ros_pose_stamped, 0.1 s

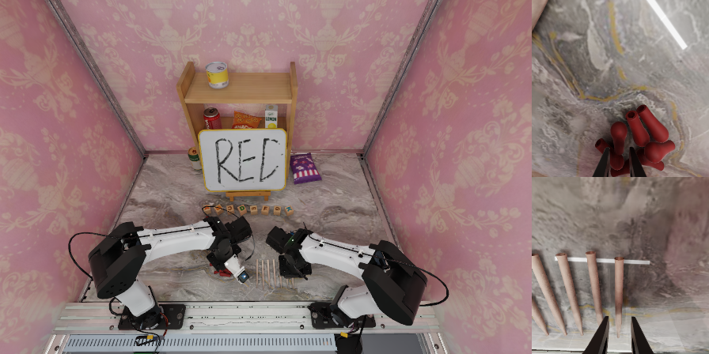R 126 -157 26, -1 -2 -100, 4 -100 2, 20. L 164 78 29, -1 1 -100, -69 72 1, 18. Camera -122 -64 874, 63 0 -78, -1 -100 -1
right_pose: {position: {x: 0.1262, y: -0.1570, z: 0.0264}, orientation: {x: 1.000, y: 0.018, z: -0.007, w: 0.008}}
right_gripper: {position: 0.0200}
left_pose: {position: {x: 0.1644, y: 0.0782, z: 0.0286}, orientation: {x: 0.373, y: -0.928, z: -0.006, w: 0.002}}
left_gripper: {position: 0.0178}

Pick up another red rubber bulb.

right_pose: {position: {x: 0.1266, y: -0.1571, z: 0.0226}, orientation: {x: 1.000, y: 0.017, z: -0.007, w: 0.008}}
right_gripper: {position: 0.0205}
left_pose: {position: {x: 0.1657, y: 0.0785, z: 0.0230}, orientation: {x: 0.372, y: -0.928, z: -0.006, w: 0.001}}
left_gripper: {position: 0.0170}
